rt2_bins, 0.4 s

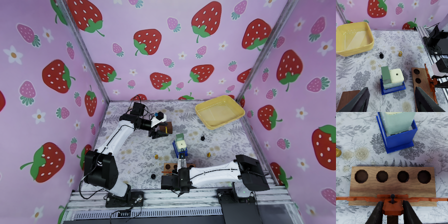R 117 -6 88, 56 -3 -83, -6 -100 -1, 27. L 295 76 251, 0 -91 -42, -100 0 1, 65. Camera -128 76 911, 64 -2 -77, -3 -100 0

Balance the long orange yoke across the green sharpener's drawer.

0 128 128 128 129 129 128 203 128 128 128 128 128 128 69
